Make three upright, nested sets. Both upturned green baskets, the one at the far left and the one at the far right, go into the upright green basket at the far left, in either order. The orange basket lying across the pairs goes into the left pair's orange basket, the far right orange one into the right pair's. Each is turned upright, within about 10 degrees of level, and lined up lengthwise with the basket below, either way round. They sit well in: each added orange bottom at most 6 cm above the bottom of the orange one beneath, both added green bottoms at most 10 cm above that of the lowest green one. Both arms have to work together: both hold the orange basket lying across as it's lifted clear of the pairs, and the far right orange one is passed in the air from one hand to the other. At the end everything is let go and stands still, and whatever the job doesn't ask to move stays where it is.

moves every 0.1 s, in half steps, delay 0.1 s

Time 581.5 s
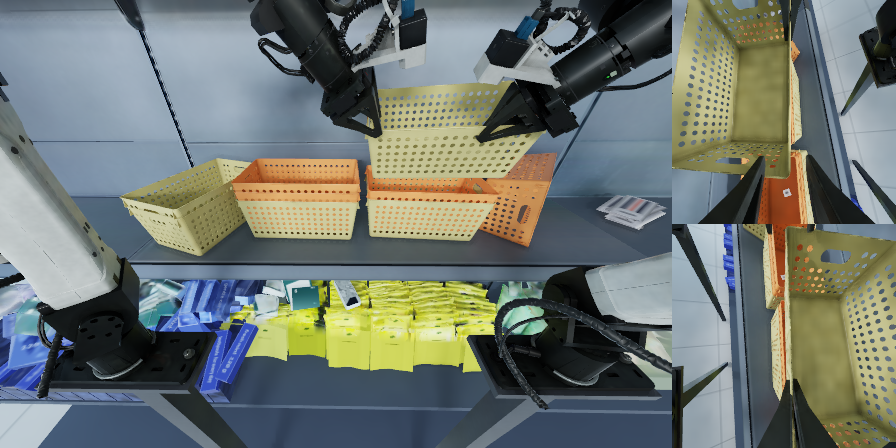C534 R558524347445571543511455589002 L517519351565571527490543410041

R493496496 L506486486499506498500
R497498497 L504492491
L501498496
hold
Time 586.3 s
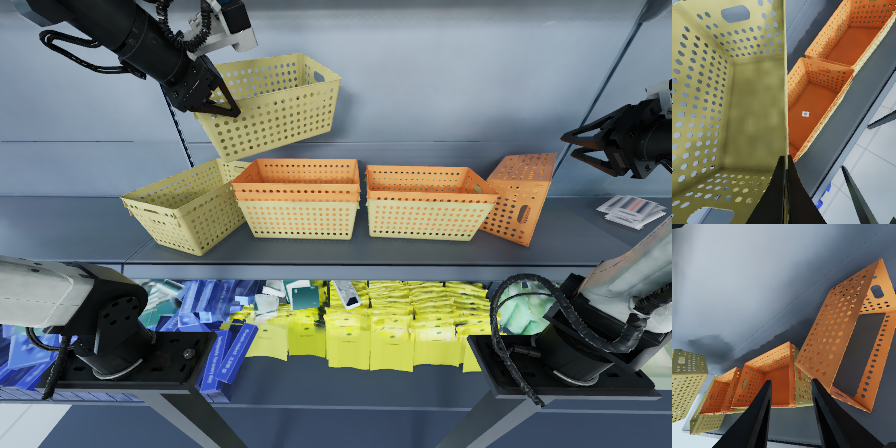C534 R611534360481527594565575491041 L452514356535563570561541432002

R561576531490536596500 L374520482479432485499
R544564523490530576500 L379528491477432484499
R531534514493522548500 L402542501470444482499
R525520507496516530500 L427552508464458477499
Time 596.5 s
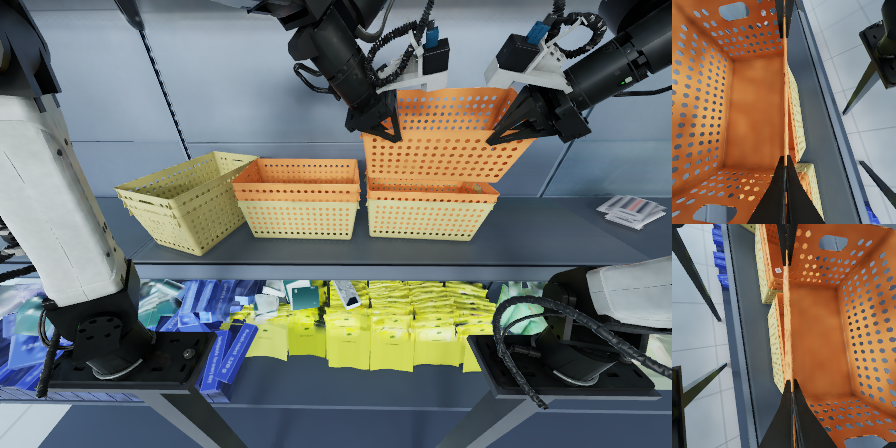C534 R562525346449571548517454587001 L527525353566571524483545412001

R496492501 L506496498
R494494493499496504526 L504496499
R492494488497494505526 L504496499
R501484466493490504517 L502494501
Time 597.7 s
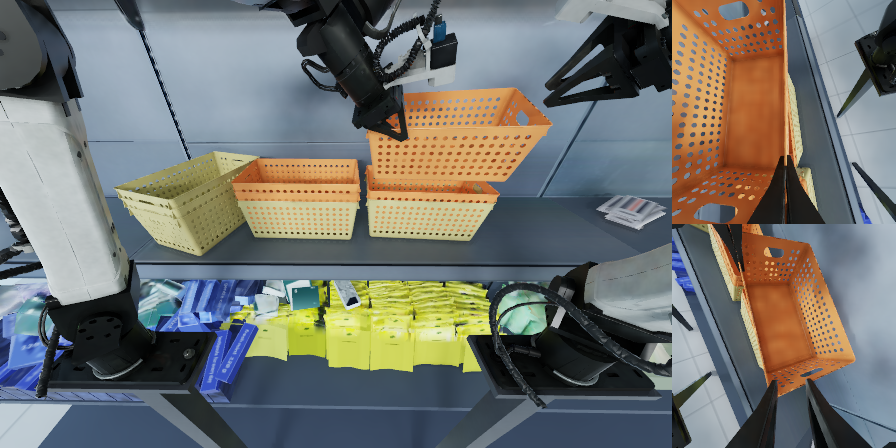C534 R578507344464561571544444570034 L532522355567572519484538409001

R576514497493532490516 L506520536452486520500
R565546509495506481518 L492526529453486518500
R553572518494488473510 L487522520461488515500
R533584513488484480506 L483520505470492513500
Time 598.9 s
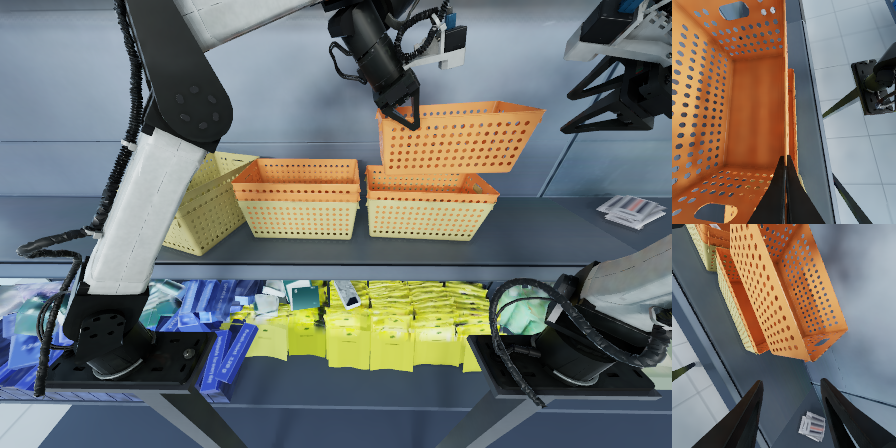C534 R589515347473561574538436567060 L536522363562578507491515402001

R506526490486504502500 L490510503495498505500
R501520489488502501500 L496506501
R500512492492502500500 L500504500
R498508492
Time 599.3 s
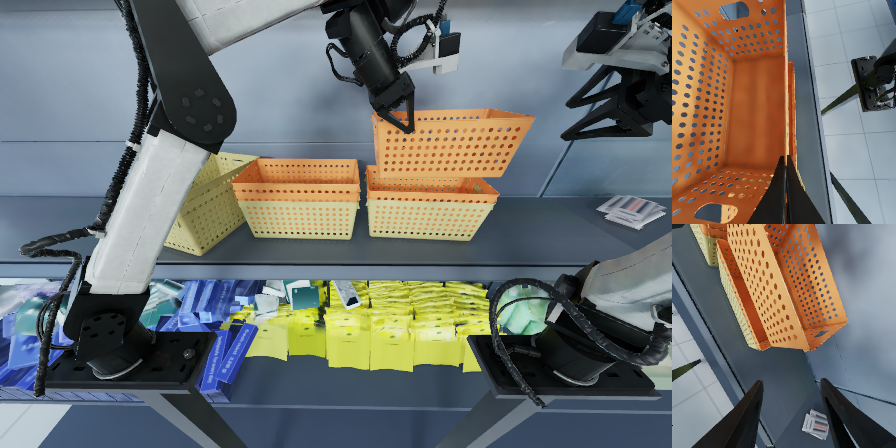C534 R590518346474565571539439570060 L535524363560580505492513401001

R496504495
R497500497 L502494499
L504496499
hold
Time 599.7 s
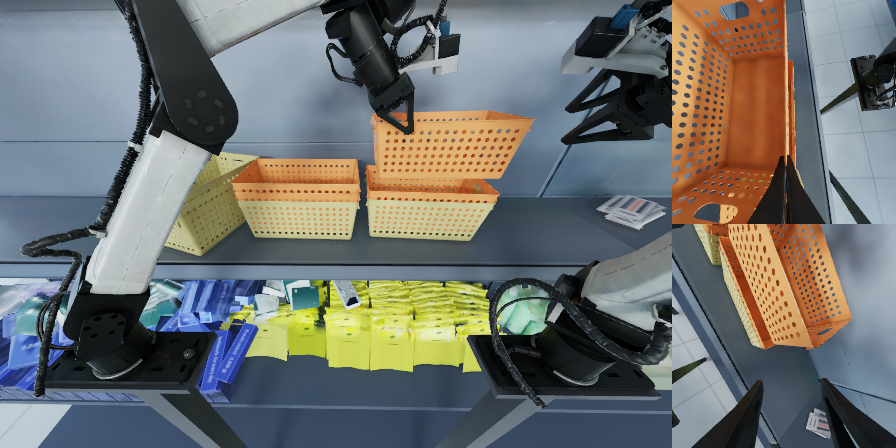C534 R590519346474566570539441571060 L535524363560580505492513401001

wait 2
L503506503502500499500
L502510508504500499500
L500520506
L499516504506502498500
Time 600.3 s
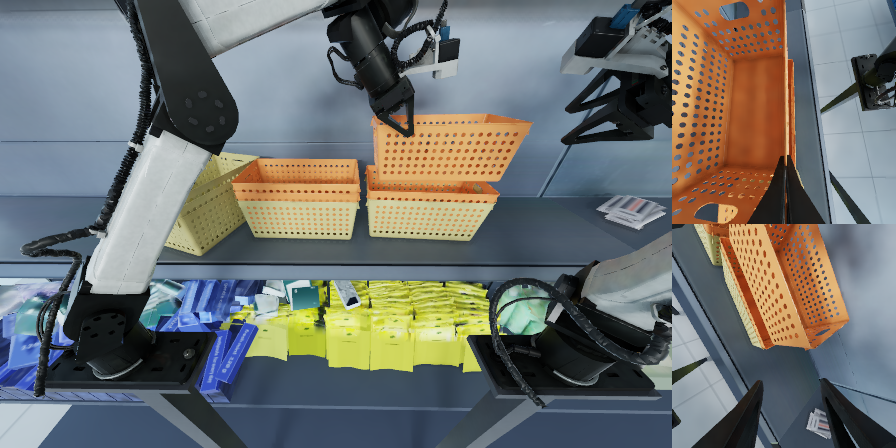C534 R590519346474566570539441571060 L535529363558582503491510401001

L499498502510502493500
L499472504517502487500
L499468504518502484500
L502470506520500484500
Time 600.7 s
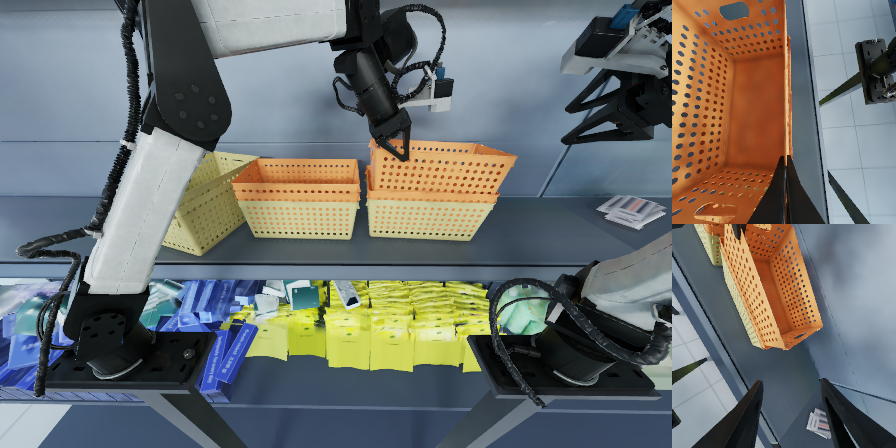C534 R590519346474566570539441571060 L535537363555584501491507401001

L504480507522500483500
L505488509522500483500
L504494507523500485500
L504498505525500485500
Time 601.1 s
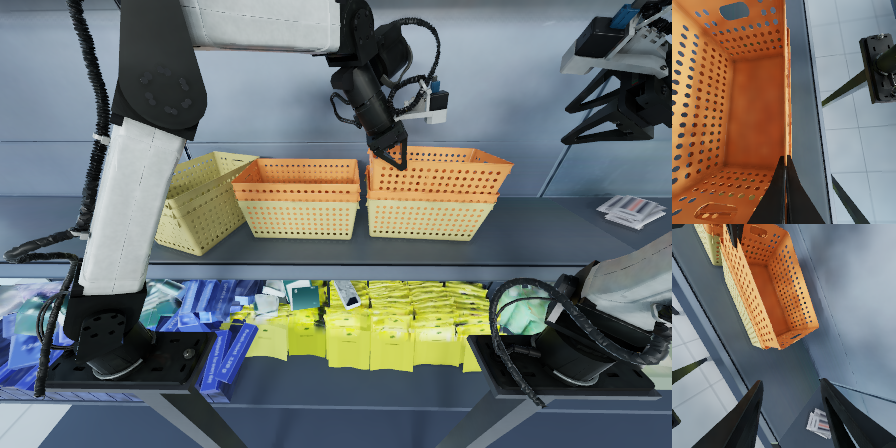C534 R590519346474566570539441571060 L534543363556583502491508401001

L504504505523500487500
L505506503521500488500
L504500499518502491500
L496502495513502494500
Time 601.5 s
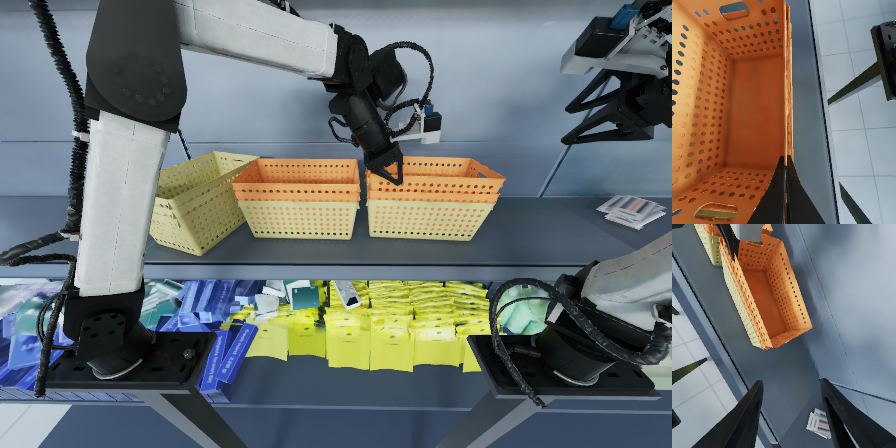C534 R590519346474566570539441571060 L534550363557582505492512401001

L494492493512502497500
L492484494510500497500
L489482491508500500523
L487482489506502500523
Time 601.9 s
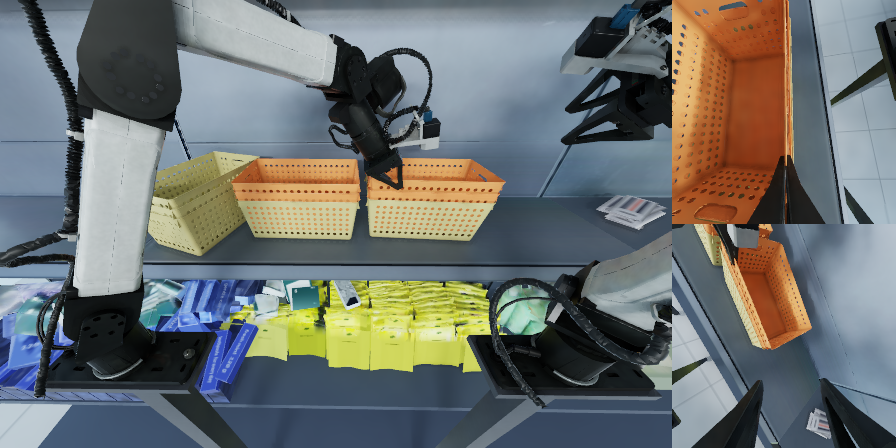C534 R590519346474566570539441571060 L534552363558581506492513401004

L468464482505502503516
L447450476504502505500
L433426476
L423412476503502503500
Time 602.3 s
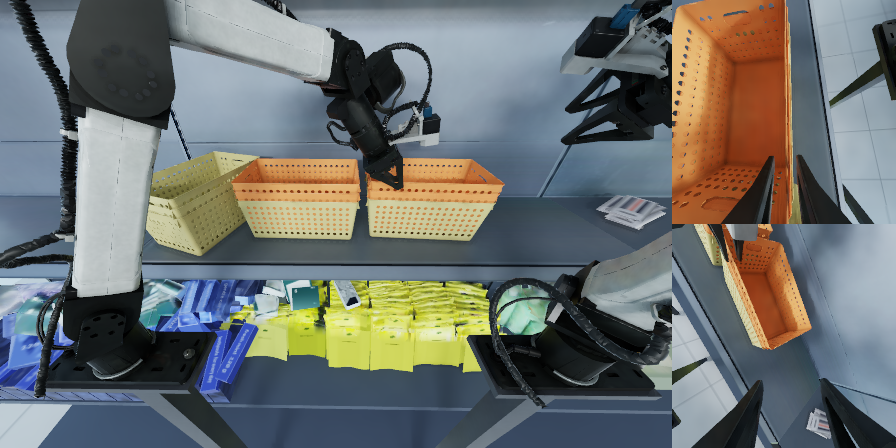C534 R590519346474566570539441571060 L532547362559581507491514401023

L422418481501502504506
L424422482501502504506
L435424483502502501519
L443426483504502501516
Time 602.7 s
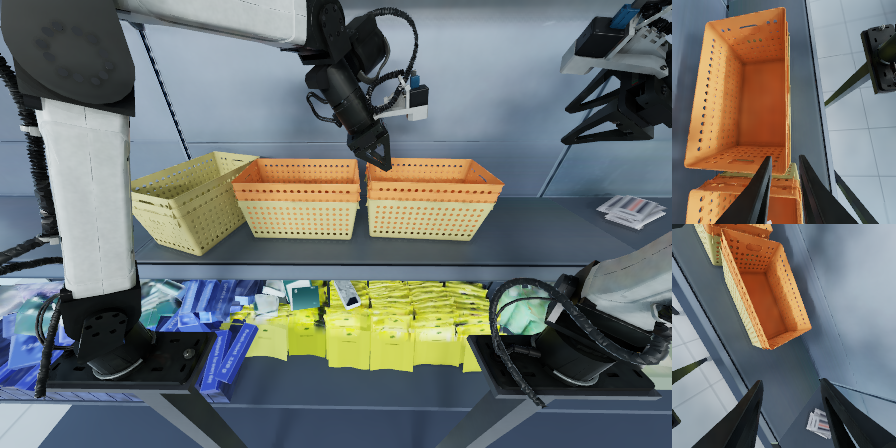C534 R590519346474566570539441571060 L524537362559581508492515401035

L456442483504502499523
L465458485504502501515
L470474483502504501510
L475480486
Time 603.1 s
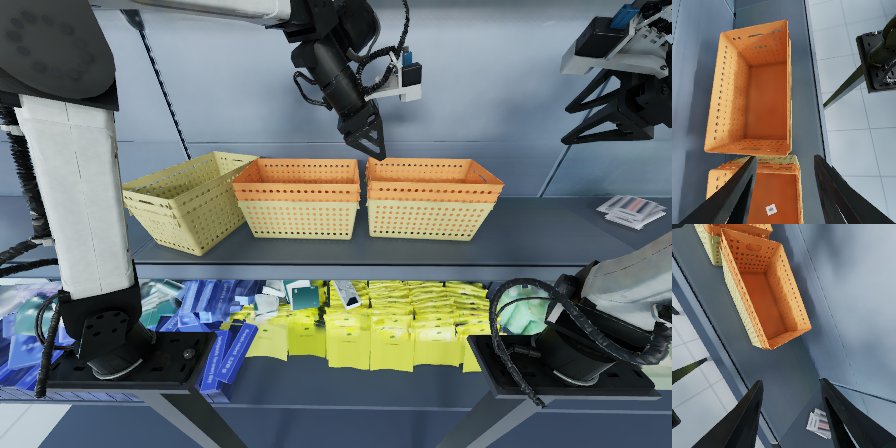C534 R590519346474566570539441571060 L522532361560580509492517402058

L477478486
L478478488
L480478489
L485484492
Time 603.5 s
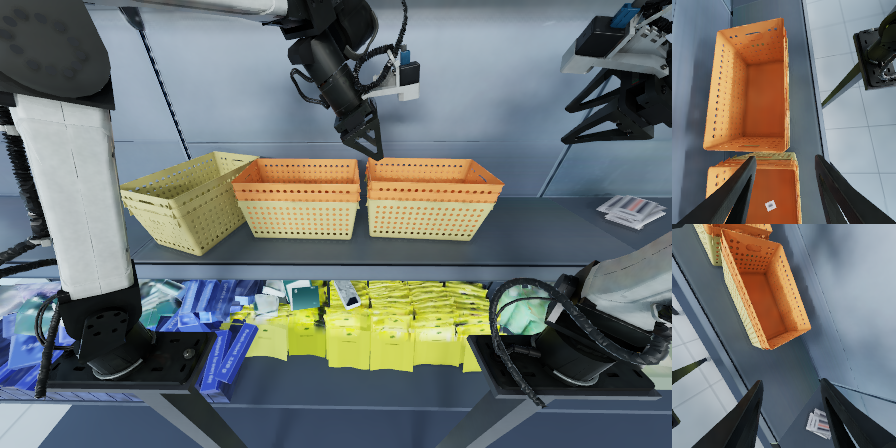C534 R590519346474566570539441571060 L520531360559580508491517402059

L493494496
L498504499
L501510502
L502510501
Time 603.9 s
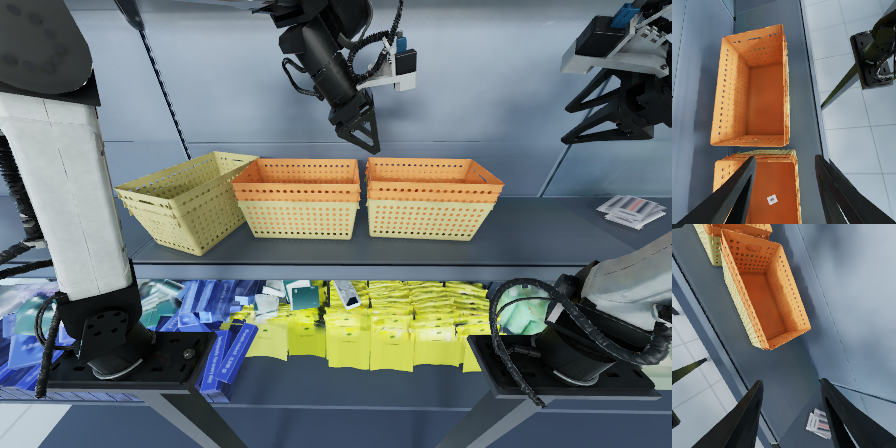C534 R590519346474566570539441571060 L518528359560580509491518402059

L502510501
L503508503
L502510501
L502508501
L502508501
L502508501
L502508501
L502508501
L502508501
L502508501
L502508501
L502508501
L502506501
L502506501
hold
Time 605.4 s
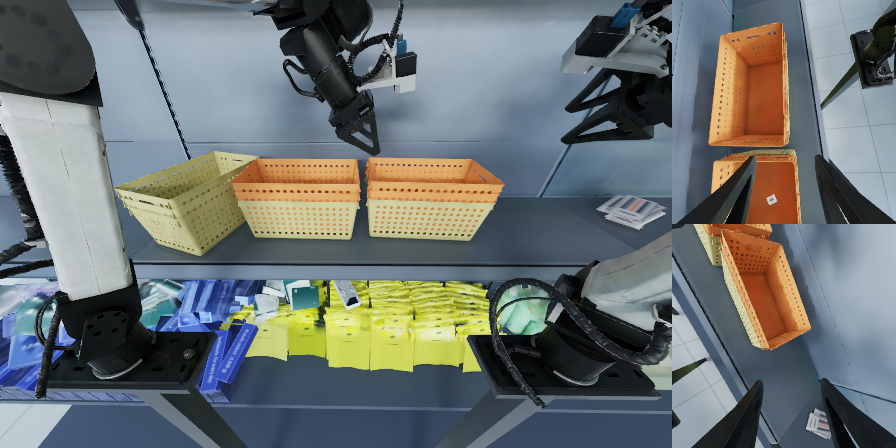C534 R590519346474566570539441571060 L518529360559580509491518402059

hold
hold
hold
hold
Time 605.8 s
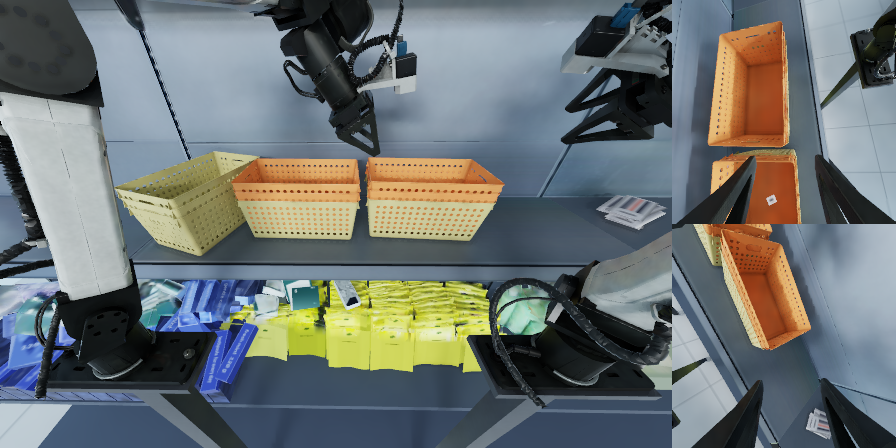C534 R590519346474566570539441571060 L518529360559580509491518402059

hold
hold
hold
hold
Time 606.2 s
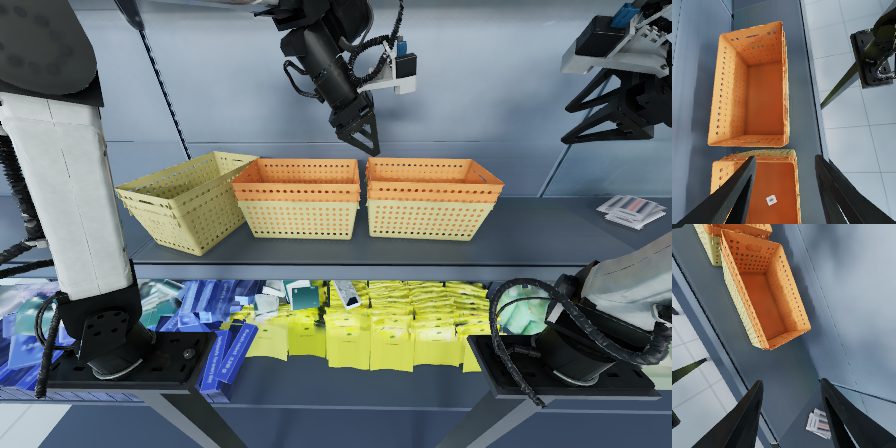C534 R590519346474566570539441571060 L518529360559580509491518402059

done
